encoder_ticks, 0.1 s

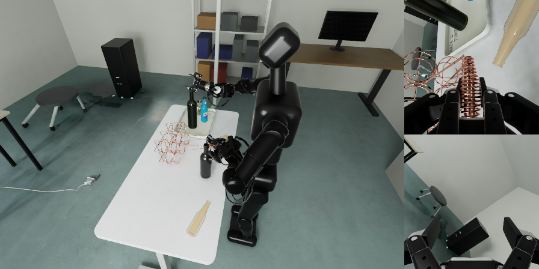R joints 49 -25 42 17 12 27 21, 626 -497 284, 98 -15 13, -19 -54 82, 87. L joints -34 27 -15 -119 8 42 3, 319 12 147, 60 -59 -54, -66 2 -75, 23. Camera 101 954 1020, 21 -74 -64, -96 -27 0
2602,1769,2523,2240,2181,2359,2289,87,1666,2350,1881,698,2142,2527,2084,23

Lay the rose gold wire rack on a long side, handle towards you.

2602,1769,2523,2240,2181,2359,2289,87,1695,2336,1893,735,2129,2509,2079,1
